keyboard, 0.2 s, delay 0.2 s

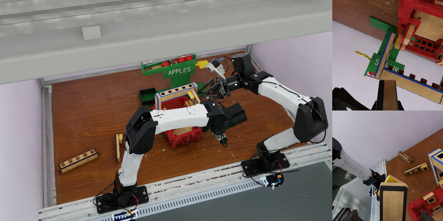R 156 866 878, -94 20 -27, -12 56 82, 70. L 169 930 833, -9 55 83, -85 38 -35, 15. Camera 1164, 1 74 67, 100 -1 0

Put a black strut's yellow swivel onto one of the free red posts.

R> a8 f2 s3 L> x15
